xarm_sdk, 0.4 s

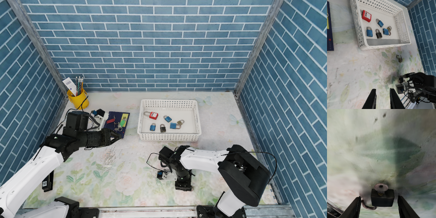R 137 -165 18, -5 -17 -98, 99 -16 -2, 58. L 268 133 209, 43 -66 -61, -22 -73 64, 21. Camera -130 -51 868, 64 -2 -77, -1 -100 1
right.set_servo_cartesian([137.4, -165.2, 18.1, -178.6, 10.3, 80.9])
right.set_gripper_position(535)
left.set_servo_cartesian([268.2, 132.9, 208.6, 133.7, -27.5, 9.1])
left.set_gripper_position(192)

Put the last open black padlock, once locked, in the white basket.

right.set_servo_cartesian([142.3, -159.0, 15.8, -179.7, 8.5, 79.8])
right.set_gripper_position(540)
left.set_servo_cartesian([268.3, 132.9, 208.4, 133.7, -27.5, 9.1])
left.set_gripper_position(195)
